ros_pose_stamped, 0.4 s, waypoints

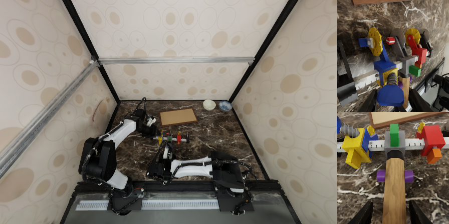R 188 68 65, 76 -2 -65, -9 -99 -8, 50. L 299 137 121, 5 -64 -77, -11 -77 63, 48. Camera -55 64 799, 63 -1 -77, -1 -100 0
right_pose: {position: {x: 0.1878, y: 0.0679, z: 0.0645}, orientation: {x: -0.907, y: 0.058, z: -0.416, w: 0.016}}
right_gripper: {position: 0.0498}
left_pose: {position: {x: 0.2986, y: 0.1375, z: 0.1210}, orientation: {x: 0.940, y: -0.044, z: 0.041, w: 0.336}}
left_gripper: {position: 0.0482}

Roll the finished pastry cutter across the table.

right_pose: {position: {x: 0.1934, y: 0.0615, z: 0.0575}, orientation: {x: -0.896, y: 0.049, z: -0.441, w: -0.012}}
right_gripper: {position: 0.0501}
left_pose: {position: {x: 0.3017, y: 0.1410, z: 0.1180}, orientation: {x: 0.944, y: -0.037, z: 0.047, w: 0.323}}
left_gripper: {position: 0.0470}
